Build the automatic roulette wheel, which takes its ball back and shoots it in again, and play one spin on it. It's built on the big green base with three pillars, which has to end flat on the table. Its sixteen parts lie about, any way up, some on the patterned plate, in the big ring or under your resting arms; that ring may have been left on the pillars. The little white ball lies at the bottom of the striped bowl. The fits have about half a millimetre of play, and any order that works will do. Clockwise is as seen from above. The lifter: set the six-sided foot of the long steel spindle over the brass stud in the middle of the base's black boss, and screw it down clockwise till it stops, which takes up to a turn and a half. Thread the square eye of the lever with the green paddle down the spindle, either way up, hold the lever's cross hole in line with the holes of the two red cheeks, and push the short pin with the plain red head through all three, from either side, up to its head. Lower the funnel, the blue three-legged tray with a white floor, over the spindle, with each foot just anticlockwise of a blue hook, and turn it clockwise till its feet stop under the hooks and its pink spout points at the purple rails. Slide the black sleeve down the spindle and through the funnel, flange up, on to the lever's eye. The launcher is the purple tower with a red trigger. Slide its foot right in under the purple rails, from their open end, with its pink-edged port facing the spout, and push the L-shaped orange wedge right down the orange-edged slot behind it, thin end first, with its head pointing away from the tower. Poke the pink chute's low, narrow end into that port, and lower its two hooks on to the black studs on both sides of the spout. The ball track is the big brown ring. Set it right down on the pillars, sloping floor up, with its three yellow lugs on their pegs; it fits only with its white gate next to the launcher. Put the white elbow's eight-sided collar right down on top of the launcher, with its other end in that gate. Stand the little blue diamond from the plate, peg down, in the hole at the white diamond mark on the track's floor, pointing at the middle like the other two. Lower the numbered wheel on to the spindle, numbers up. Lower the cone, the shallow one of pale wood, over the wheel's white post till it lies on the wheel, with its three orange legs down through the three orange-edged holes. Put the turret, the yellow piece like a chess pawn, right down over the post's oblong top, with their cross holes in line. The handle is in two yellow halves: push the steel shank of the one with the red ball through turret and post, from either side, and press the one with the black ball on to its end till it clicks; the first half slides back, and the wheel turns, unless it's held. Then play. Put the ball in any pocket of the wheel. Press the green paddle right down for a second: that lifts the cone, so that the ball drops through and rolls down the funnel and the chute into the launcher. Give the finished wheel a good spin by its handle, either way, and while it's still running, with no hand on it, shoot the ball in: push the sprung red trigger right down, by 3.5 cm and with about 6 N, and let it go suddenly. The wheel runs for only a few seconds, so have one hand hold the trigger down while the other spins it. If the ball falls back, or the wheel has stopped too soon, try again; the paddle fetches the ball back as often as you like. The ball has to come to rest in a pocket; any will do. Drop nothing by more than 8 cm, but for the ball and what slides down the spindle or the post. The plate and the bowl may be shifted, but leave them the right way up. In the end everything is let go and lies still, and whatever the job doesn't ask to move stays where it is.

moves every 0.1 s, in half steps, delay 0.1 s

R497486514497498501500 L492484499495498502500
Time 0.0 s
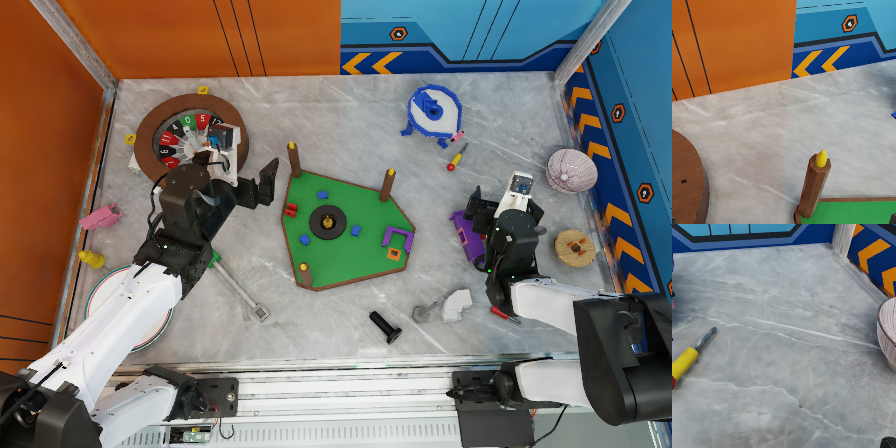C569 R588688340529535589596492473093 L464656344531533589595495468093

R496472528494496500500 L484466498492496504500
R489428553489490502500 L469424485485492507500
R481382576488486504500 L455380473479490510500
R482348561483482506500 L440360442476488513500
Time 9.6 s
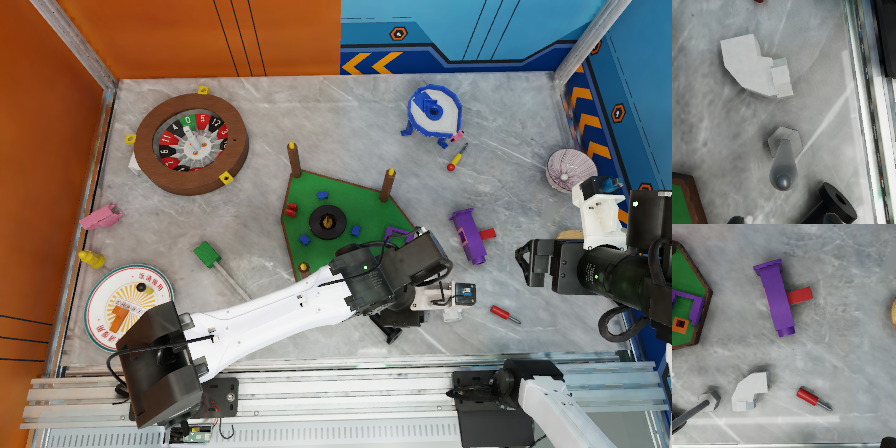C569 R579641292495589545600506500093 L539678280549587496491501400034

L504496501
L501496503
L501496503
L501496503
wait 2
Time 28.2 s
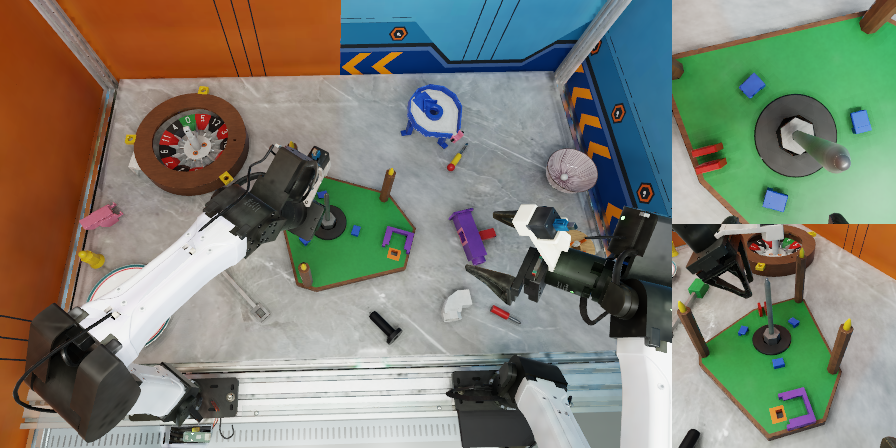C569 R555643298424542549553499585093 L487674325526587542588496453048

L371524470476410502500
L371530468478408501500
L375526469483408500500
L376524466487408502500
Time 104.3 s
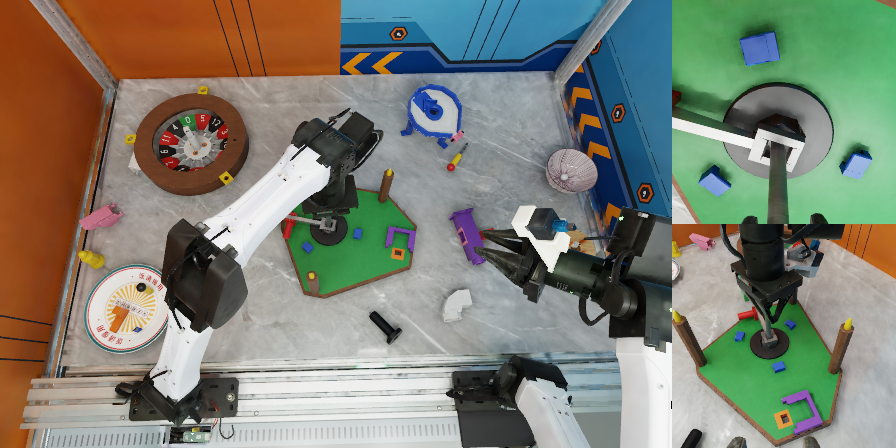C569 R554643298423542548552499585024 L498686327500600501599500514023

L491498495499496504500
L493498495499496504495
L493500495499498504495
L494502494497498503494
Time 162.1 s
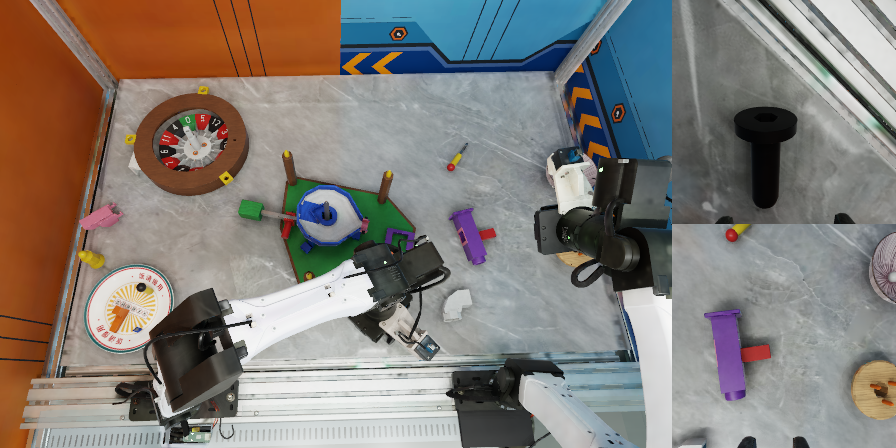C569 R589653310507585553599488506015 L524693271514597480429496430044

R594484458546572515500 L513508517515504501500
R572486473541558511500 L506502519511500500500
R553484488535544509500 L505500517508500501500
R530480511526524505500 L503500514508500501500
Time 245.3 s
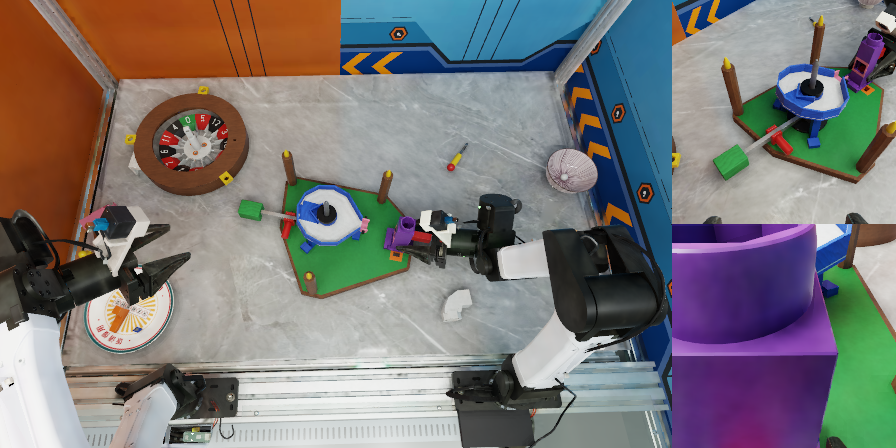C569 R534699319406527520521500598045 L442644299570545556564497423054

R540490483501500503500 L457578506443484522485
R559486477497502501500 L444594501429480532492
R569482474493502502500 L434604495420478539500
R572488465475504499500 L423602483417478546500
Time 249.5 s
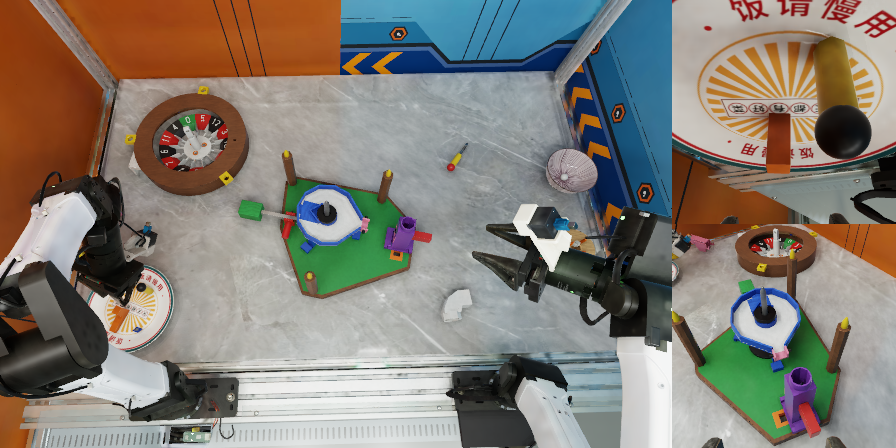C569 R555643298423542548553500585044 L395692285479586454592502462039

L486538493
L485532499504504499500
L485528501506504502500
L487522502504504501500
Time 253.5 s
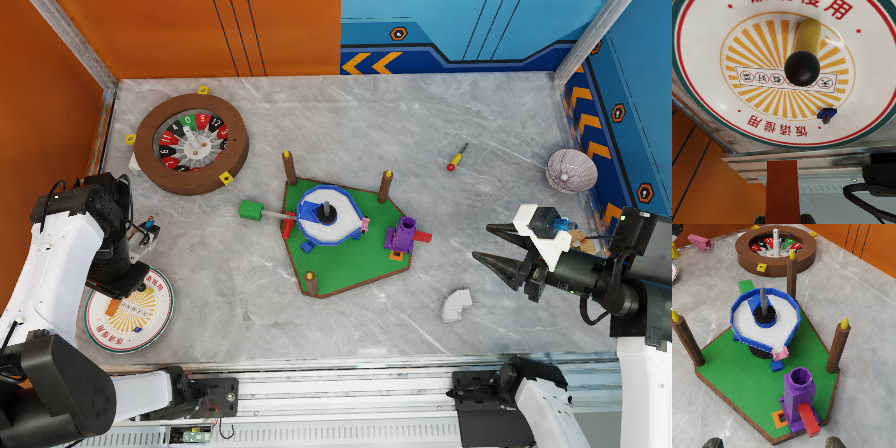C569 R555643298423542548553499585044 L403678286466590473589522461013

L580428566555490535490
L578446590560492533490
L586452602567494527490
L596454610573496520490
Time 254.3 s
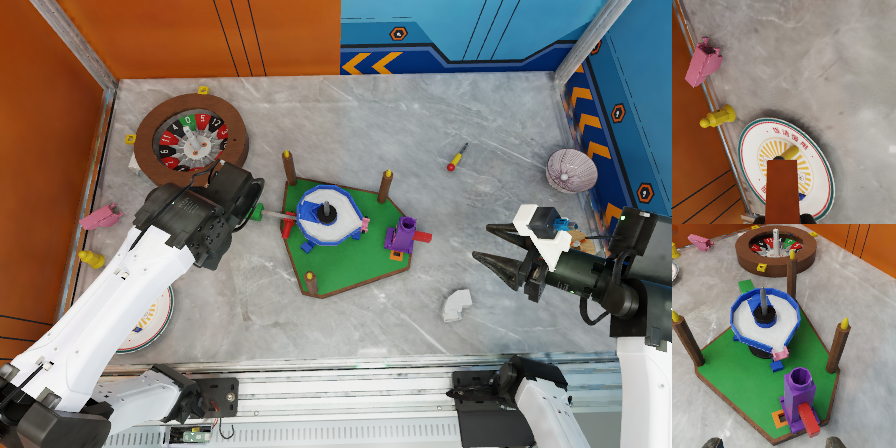C569 R555643298423542548553499585044 L438662306450581530579557477013

L647442553575500476490
L651440540575500470490
L653436524571500462490
L655434512567500456490
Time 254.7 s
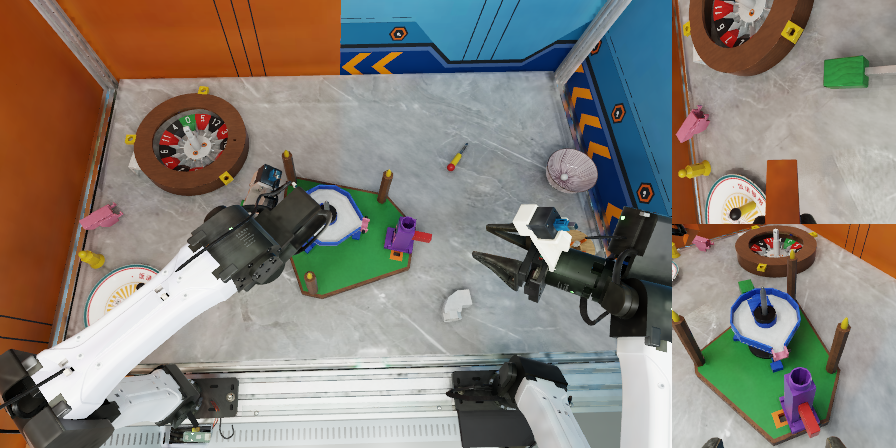C569 R555643298423542548553499585044 L461656310461572557583554488013

L654436497563502451490
L655440484558502447490
L656464482550504446490
L659486484541504445490
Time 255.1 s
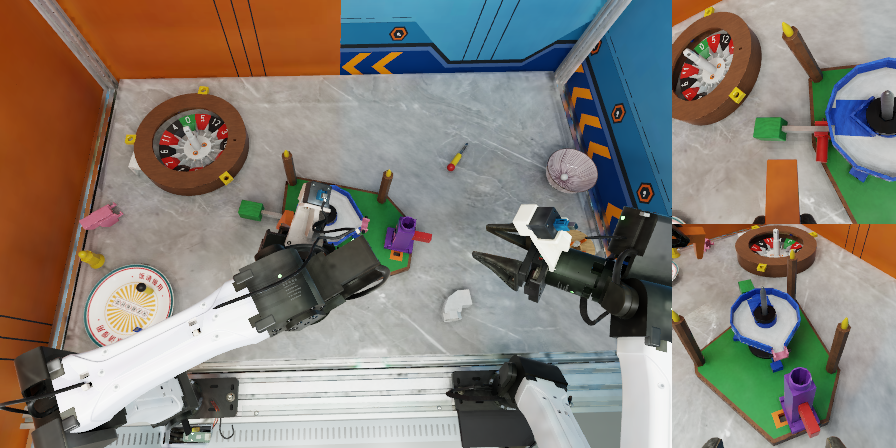C569 R555643298423542548553499585044 L485650306480562576592539493013

L658528494531506450490
L657560502523508455490
L650592504517510459490
L649608501514514461490
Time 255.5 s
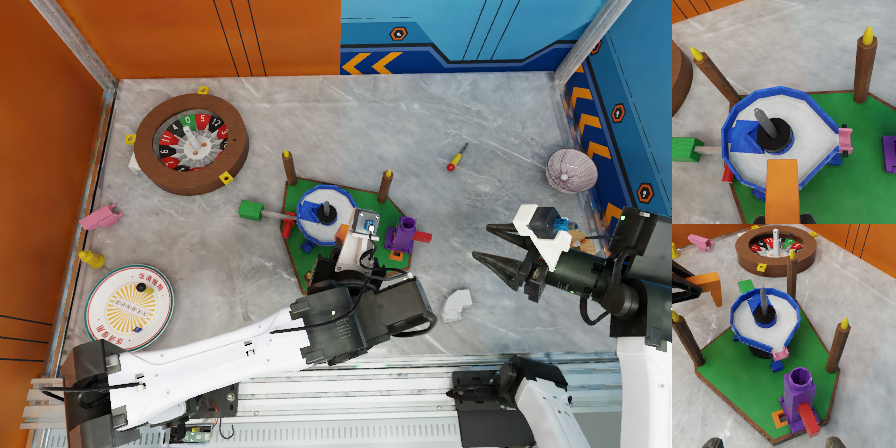C569 R555643298423542548553499585044 L506657302496556582597522489013

L642608496513516460490
L639600493511518457490
L616574504508516460490
L594554517506512466490
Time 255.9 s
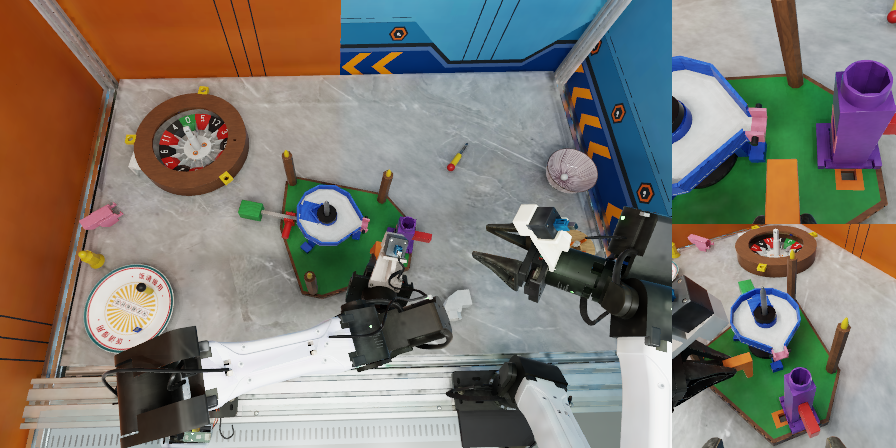C569 R555643298423542548553499585044 L522678301508554584598513483013

L570530523506508472490
L553522530506506479490
L537528526505504485490
L529536519504504489490
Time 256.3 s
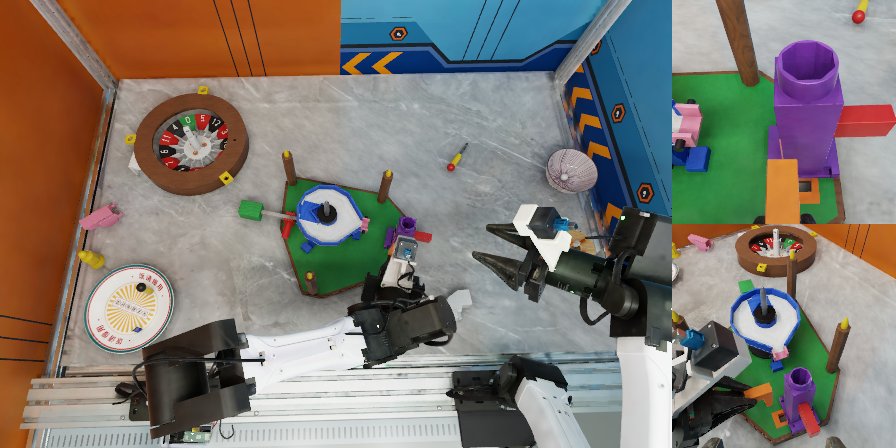C569 R555643298423542548553499585044 L529685304515552584598504480013

L526532510503504491490
L526526505503504491490
L526512505503502491490
L524504504503502491490
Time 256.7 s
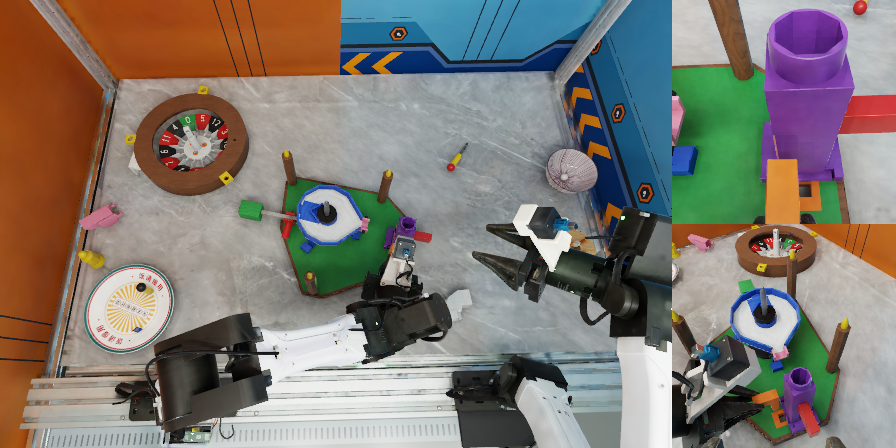C569 R555643298423542548553499585044 L530690305516552584598504479013

L522502504503500492490
L520502503503500492490
L520502503503500492490
L520500503503502492490
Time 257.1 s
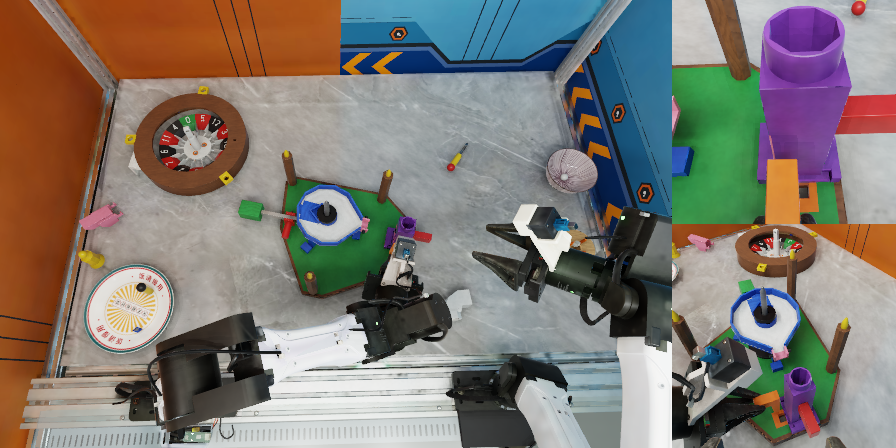C569 R555643298423542548553499585044 L530690305517551584598503479013

L518498504503500492490
L516492504503500492490
L512492502
L508492501
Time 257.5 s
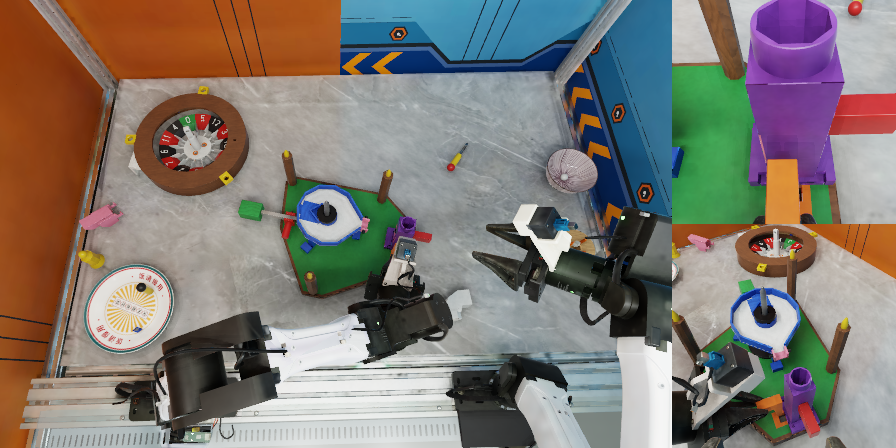C569 R555643298423542548553499585044 L532691306518551584598502479013

L506494500
L503496499
hold
hold
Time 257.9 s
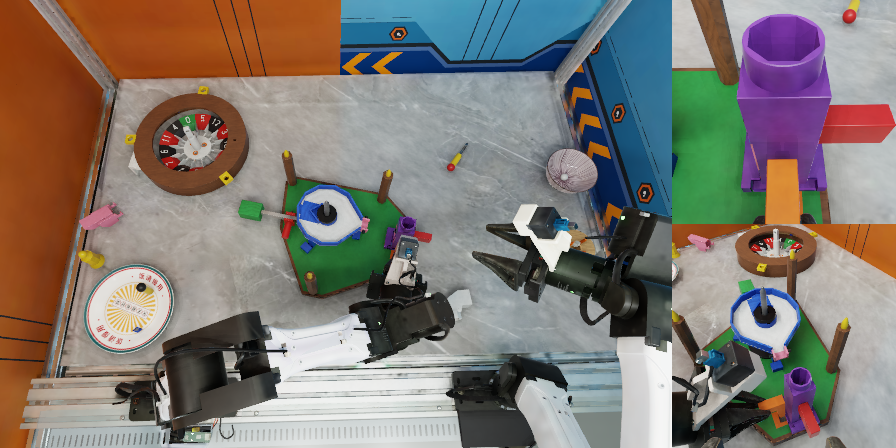C569 R555643298423542548553499585044 L533690306519550585598500479013

hold
L500504500
L500510500
L500512500
L500514500
L500512500499500497490
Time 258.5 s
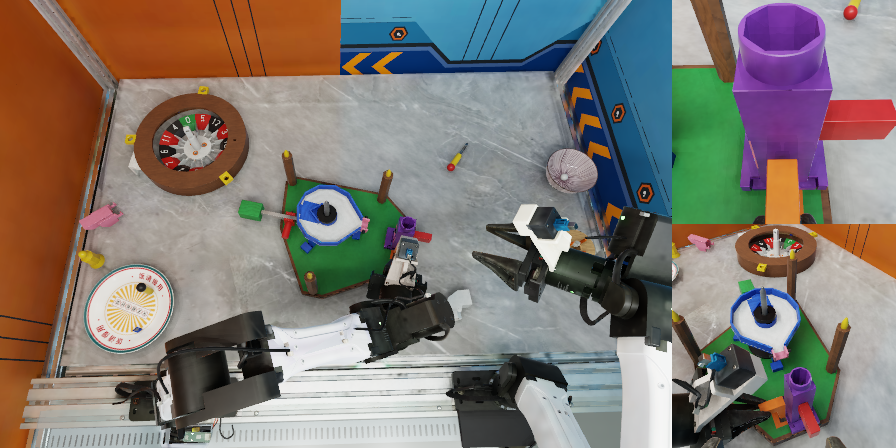C569 R555643298423542548553499585044 L533692306518550585598500479013

L500514500
L500512500
L498514499
L497512497
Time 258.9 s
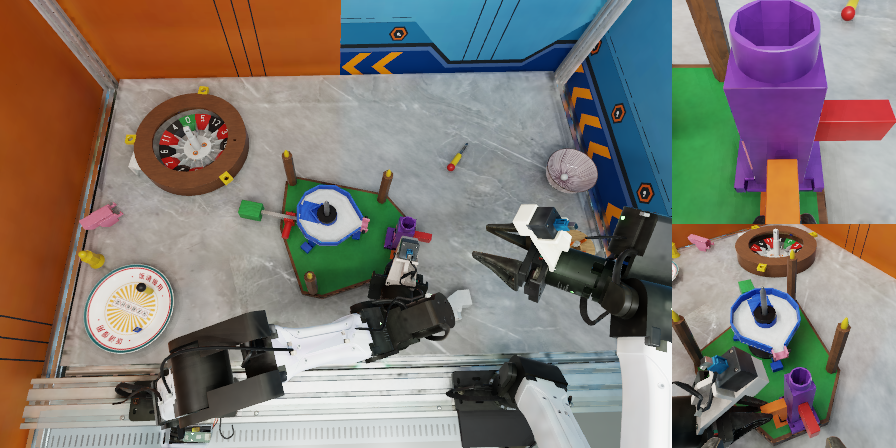C569 R555643298423542548553499585044 L533692306519549585598499479013

L496510499
L494508498
L494510498
L494510498
L494510498
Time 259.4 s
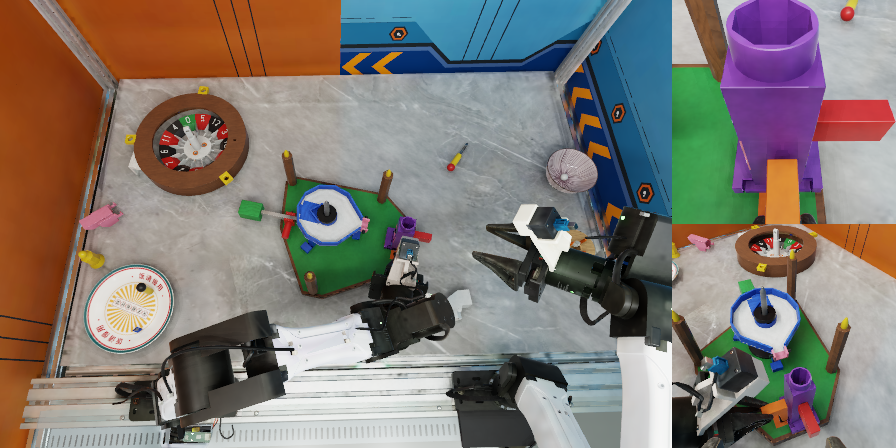C569 R555643298423542548553499585044 L534692306519549585598499479013

L494508498
L496506499
L498504499
hold
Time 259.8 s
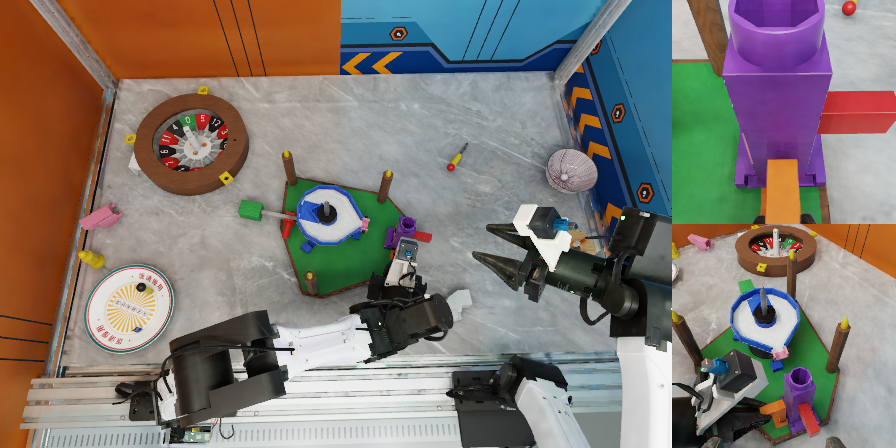C569 R555643298423542548553499585044 L533693306519550584598499478013

hold
hold
L497504501
hold
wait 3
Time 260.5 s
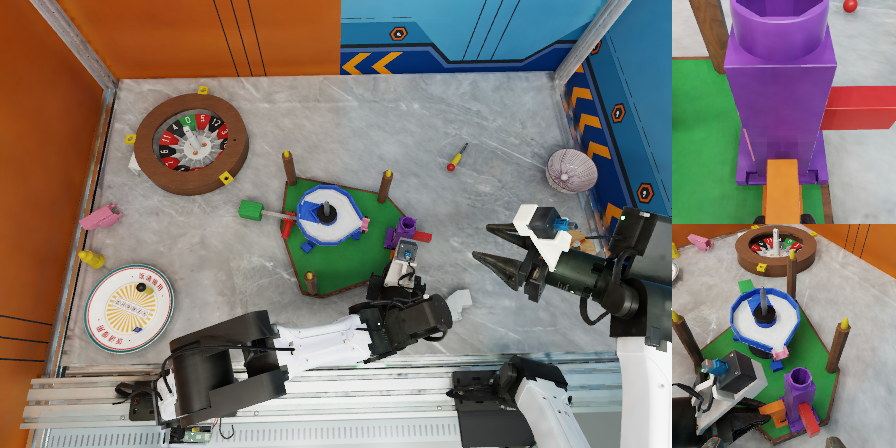C569 R555643298423542548553499585044 L533694306519550584598499478013

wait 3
L499502502
hold
hold
L500504500
L500506500
L500510500
L500512500
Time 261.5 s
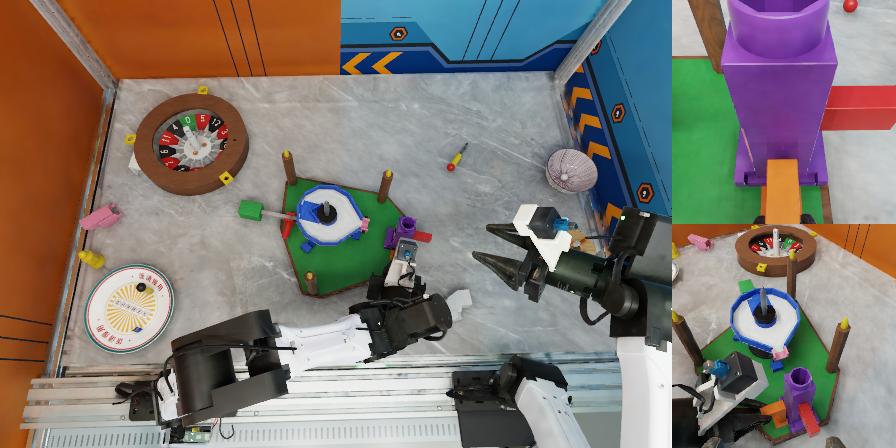C569 R555643298423542548553499585044 L533695306519550584598499478013

L500512500
L500510500
L501508498
L501504498
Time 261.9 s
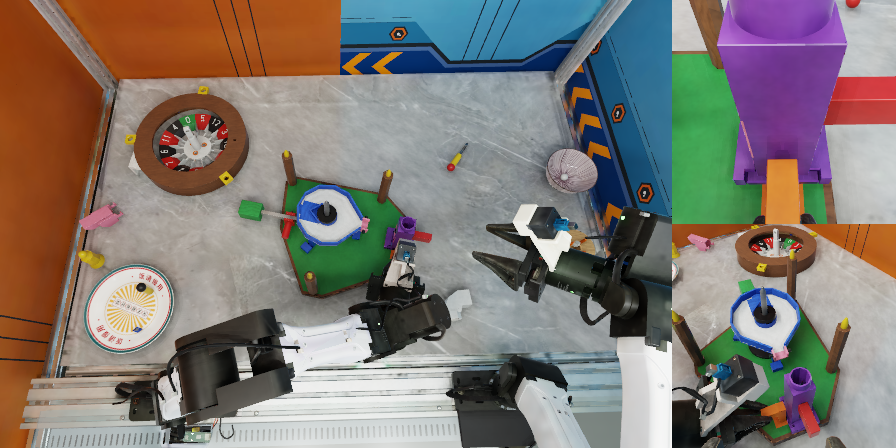C569 R555643298423542548553499585044 L533696306519550584598499479013

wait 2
L501502498
L500506500
L500510500
L500514500
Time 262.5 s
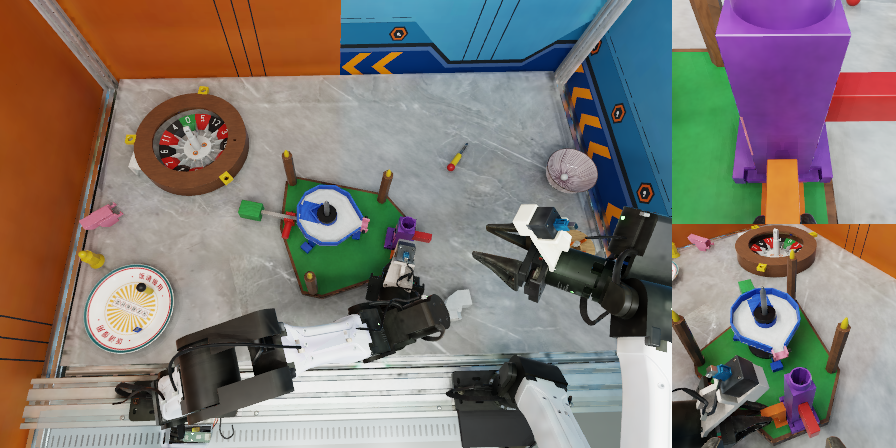C569 R555643298423542548553499585044 L533697306519550584598499479013

L500514500
L500514500
L500510500
L500506500
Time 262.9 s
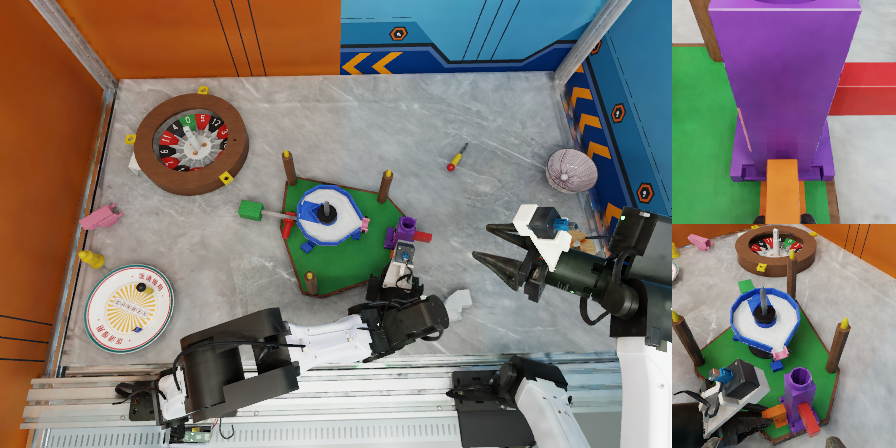C569 R555643298423542548553499585044 L533699307519550585598499479013

hold
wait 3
L500502500499502502514
L498502499499502502514
L500502500500502500512
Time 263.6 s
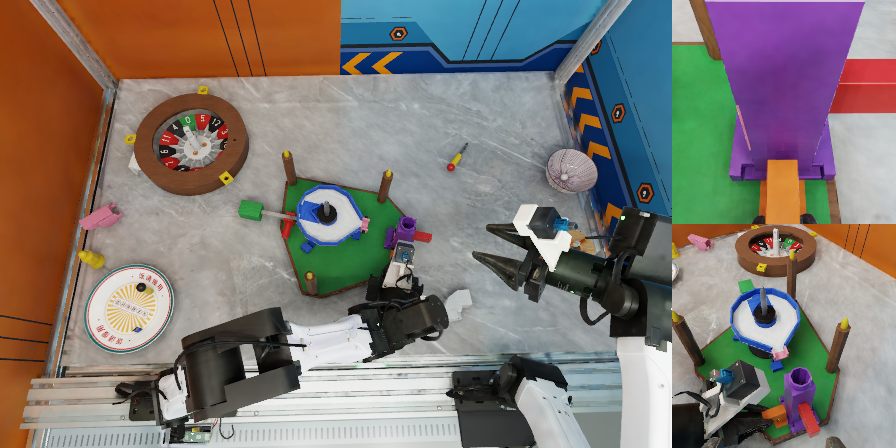C569 R555643298423542548553499585044 L533699307519550584598499479020

hold
hold
hold
hold
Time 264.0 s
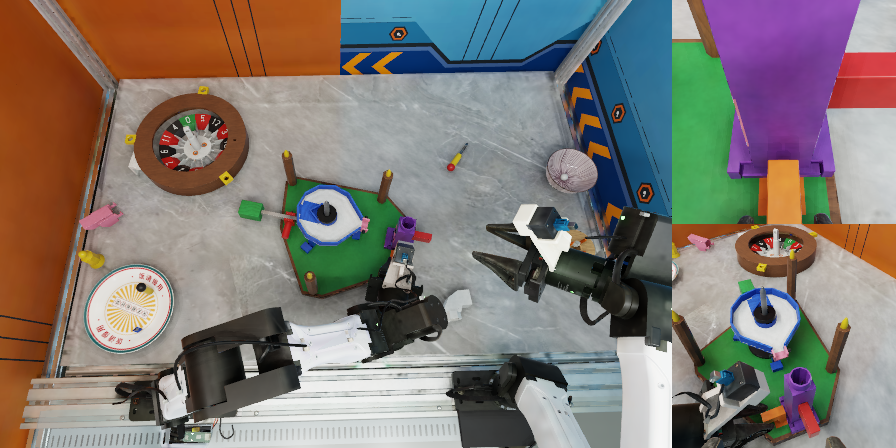C569 R555643298423542548553499585044 L533699306520550584597499478026

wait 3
L498494489
L497490478
L493464472499504504500
L489438472497506509500
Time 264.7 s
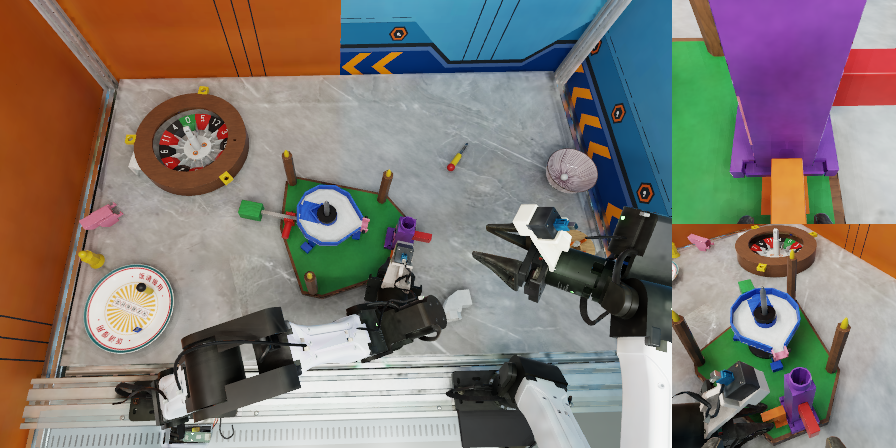C569 R555643298423542548553499585044 L532700306519551584597500478026

L480392497496510518500
L477354523491514524500
L466328541489520530532
L451322548487524536532
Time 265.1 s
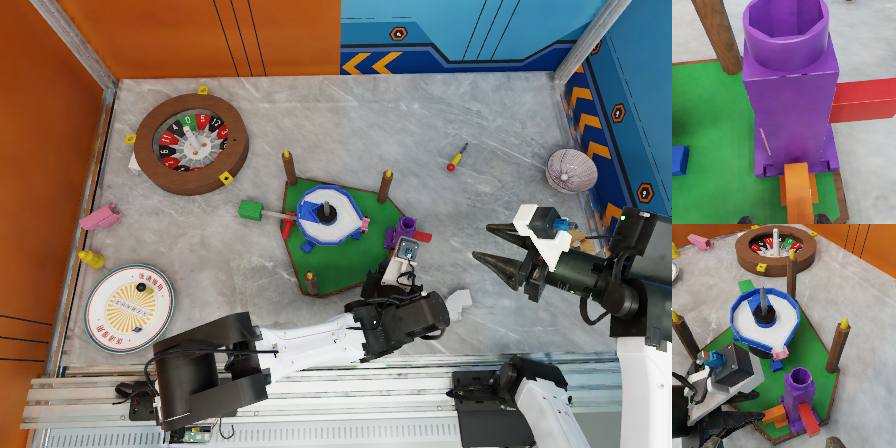C569 R555643298423542548553499585044 L530687306519555582596507473034

L424336532485528541516
L412352515482532544500
L394378510480532548500
L382394514480528550500
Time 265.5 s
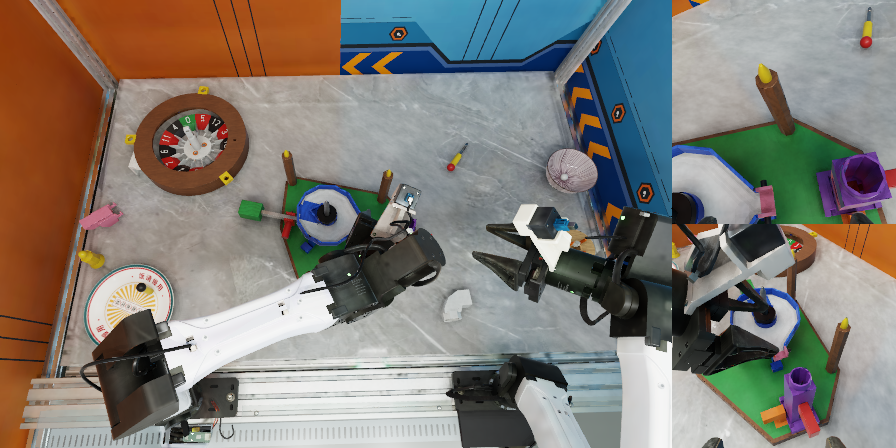C569 R555643298423542548553499585044 L521661316518561577591519464058

L372436536477520551500
L370468553476516553500
L367504566474510554500
L371524572473508552500
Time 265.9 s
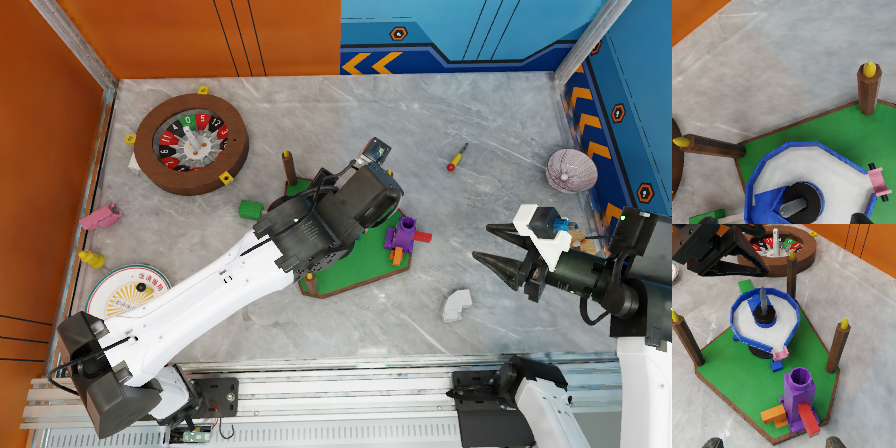C569 R555643298423542548553499585044 L501651327506571570583536457058

L374540571470506548500
L373544567466506545500
L369536556465506538500
L366526551464506534500
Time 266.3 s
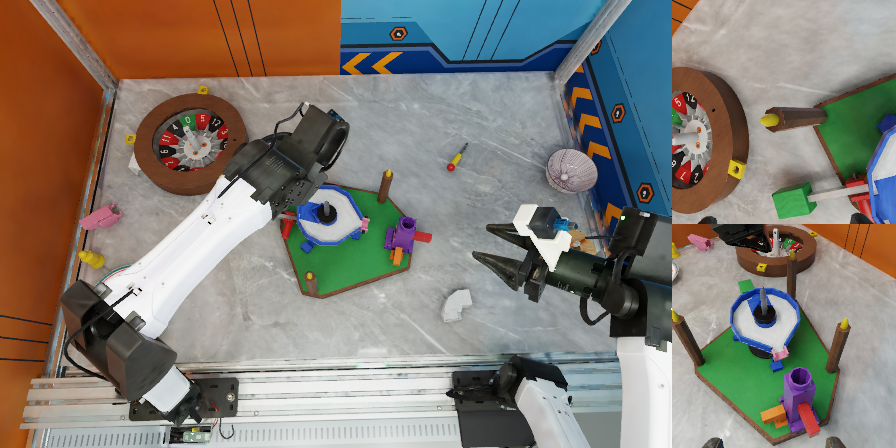C569 R555643298423542548553499585044 L478659341485580558574548452058

L362526541464508529500
L358528533461508526500
L356532520458508521500
L355532513457508518500
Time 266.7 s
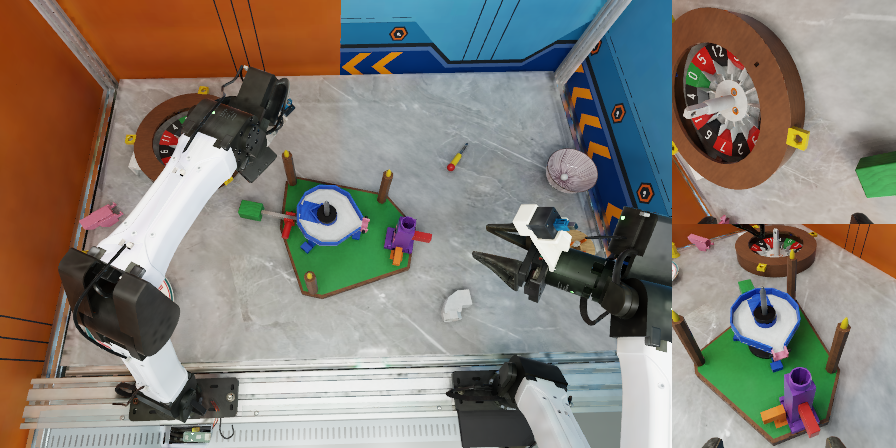C569 R555643298423542548553499585044 L453665351472586542567549445058

L353532500457508514500
L354530491456508510500
L355530477454508504500
L357530467453508500500
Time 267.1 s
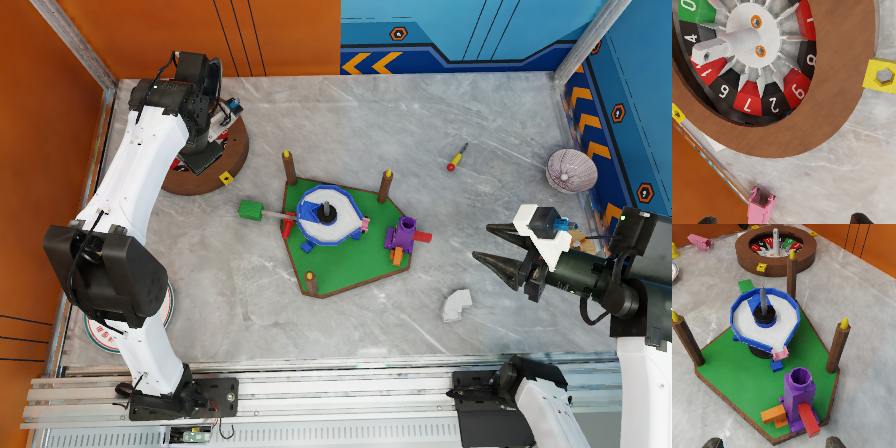C569 R555643298423542548553499585044 L426672354464591523565542437058

L358532452453508496500
L361532443452510491500
L366530434454510485500
L370530425456508482500
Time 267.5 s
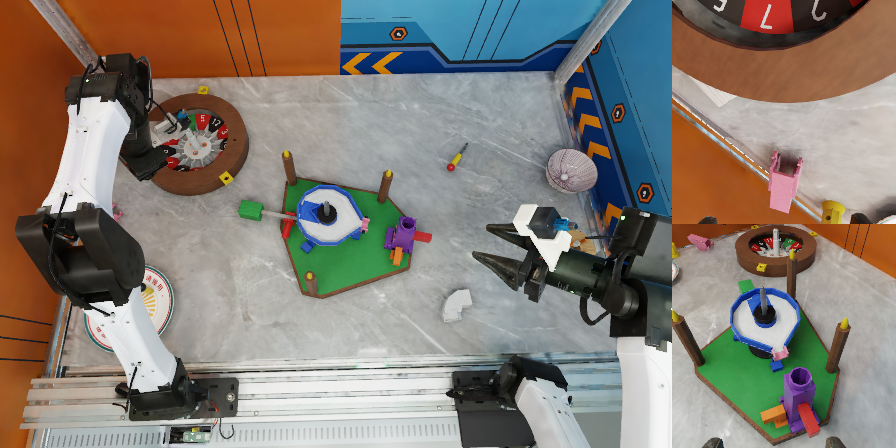C569 R555643298423542548553499585044 L399679349465594504566527430058

L392534422461508479500
L410536425466508477500
L448540443475510480500
L475542463484510486500
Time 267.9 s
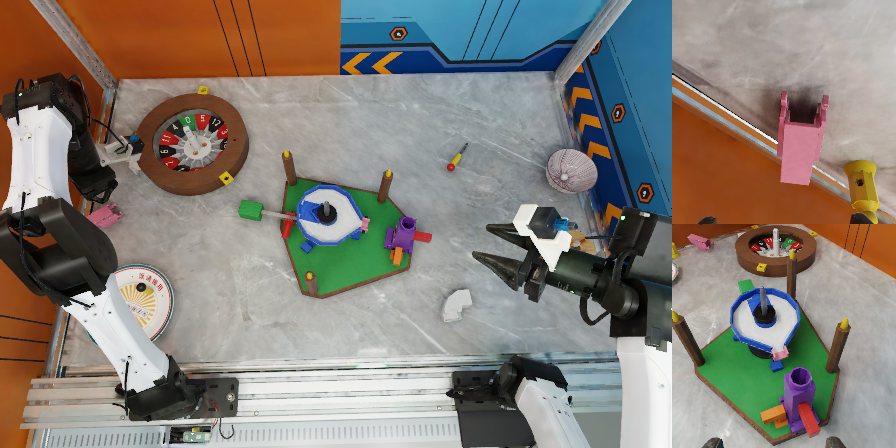C569 R555643298423542548553499585044 L376686339472595487569510428058

L499536478491510490500
L510530489494508494500
L512514496498504495500
L513500498
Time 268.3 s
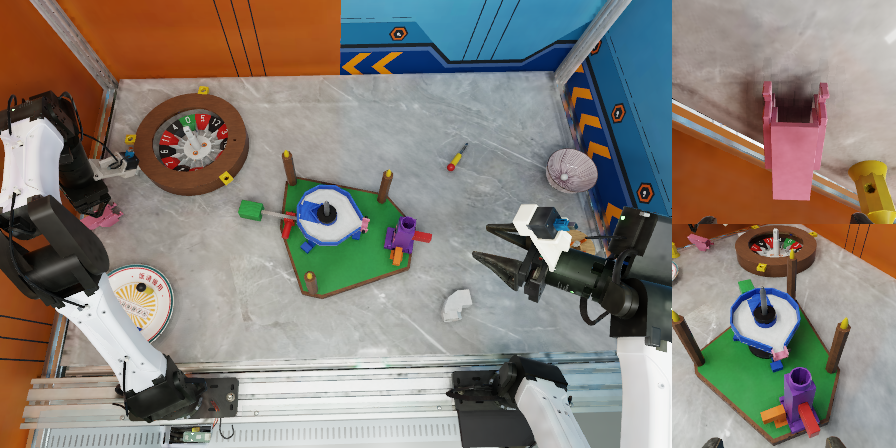C569 R555643298423542548553499585044 L373692335475595483566504425058

L514496497
L515496493496502494500
L516494491496500494500
L516494491496500494500
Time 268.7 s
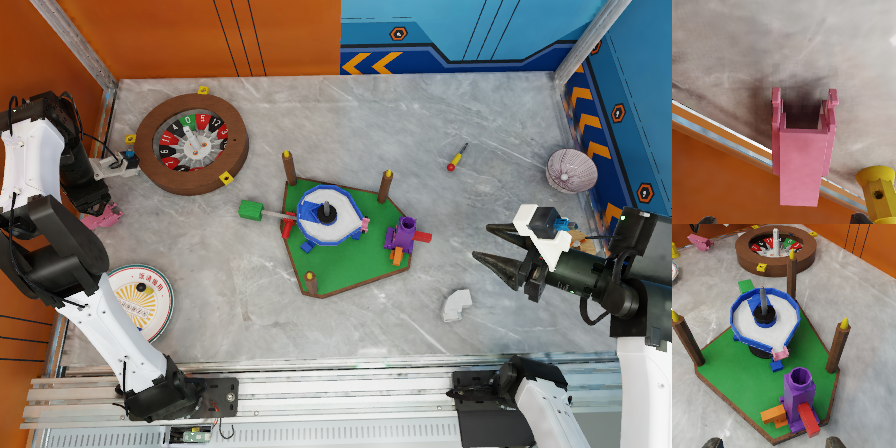C569 R555643298423542548553499585044 L372693336475595484566505425058

L514494490495500496500
L512494491
L506494494
L503494497
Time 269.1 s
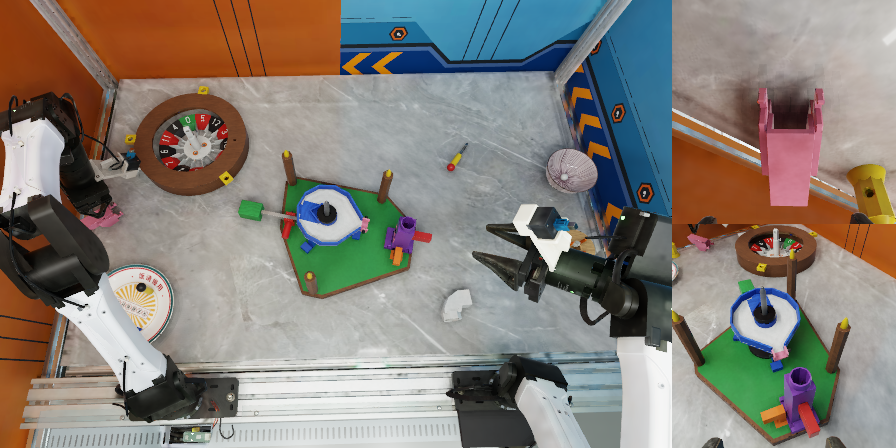C569 R555643298423542548553499585044 L374693335476596482566503425058

L502494501
L501494504
L501496504
L499496504
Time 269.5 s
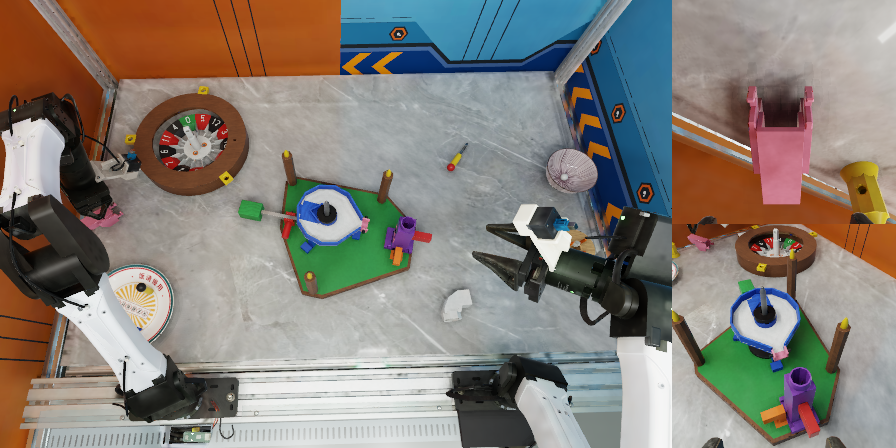C569 R555643298423542548553499585044 L374693334477596481566501425058

L499498504
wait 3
L497504501
L498510499501500498500
L494520498
L492530497
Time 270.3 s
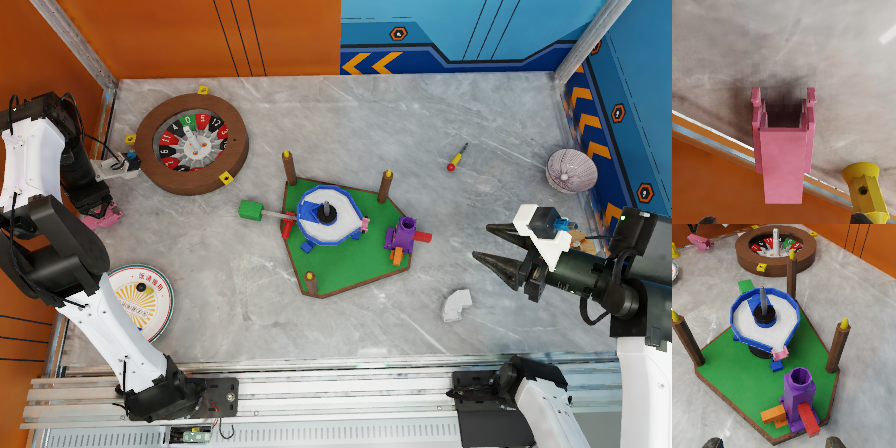C569 R555643298423542548553499585044 L374692334477596482566502425058

L494540494499504497500
L493544491
L488542491
L485536495
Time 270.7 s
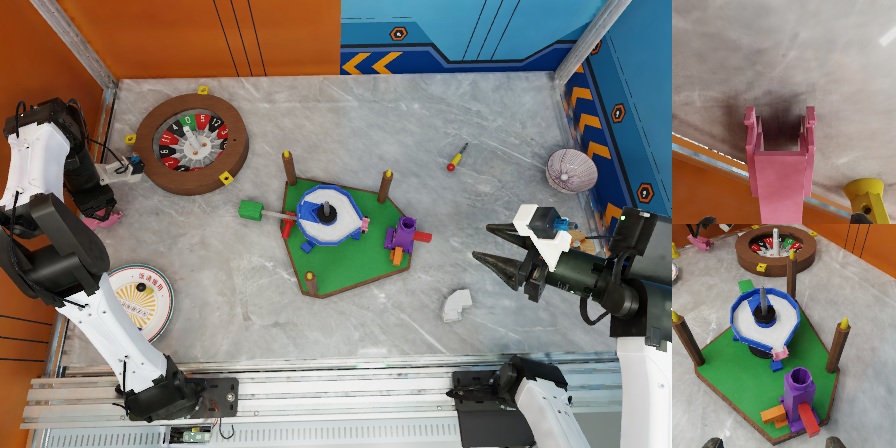C569 R555643298423542548553499585044 L374697334477596482566501425058

L485532495
L488530493499502497500
L491532490
L491534488
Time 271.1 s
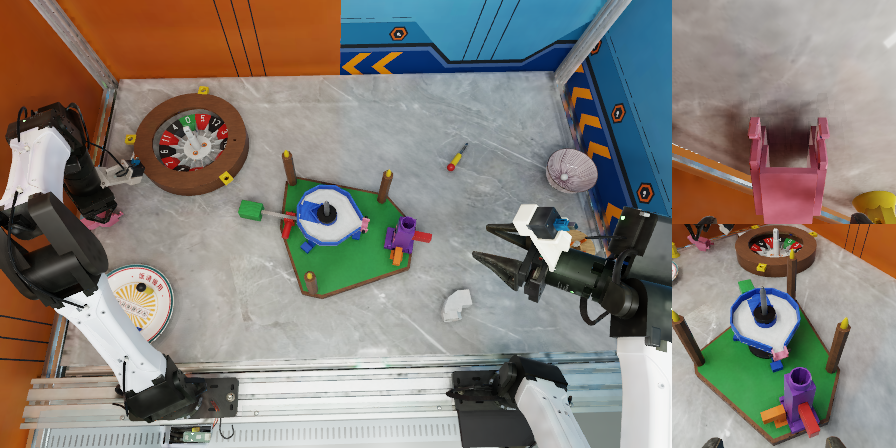C569 R555643298423542548553499585044 L373699334477596483566503425058

L492538486
L491532488
L493526491
L495524492
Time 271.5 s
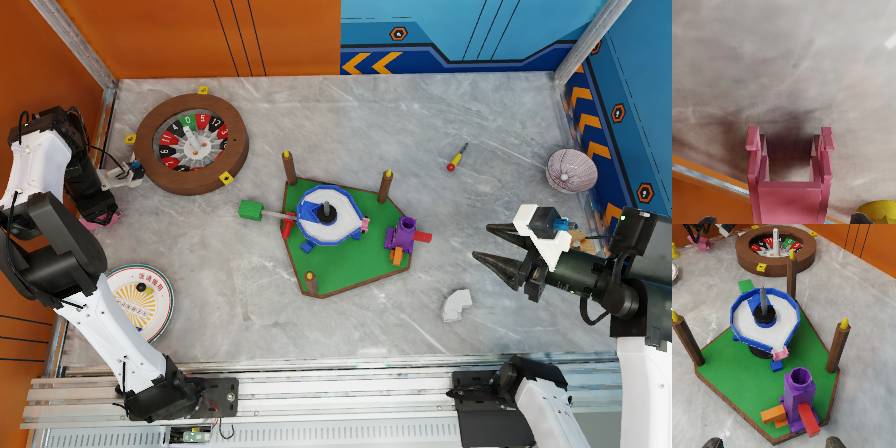C569 R555643298423542548553499585044 L372701334477596484565503424058

L496524488
L496524488
L498520489
L498514495
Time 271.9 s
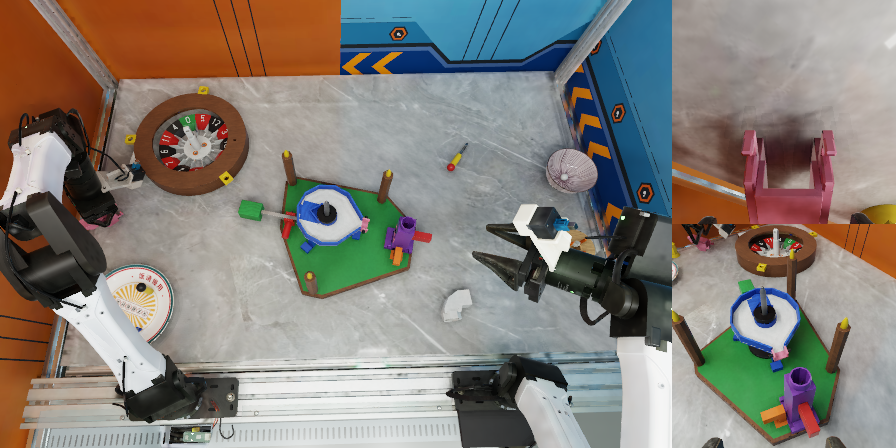C569 R555643298423542548553499585044 L372702333477596483565502424058

L501510498
L501506498
hold
hold
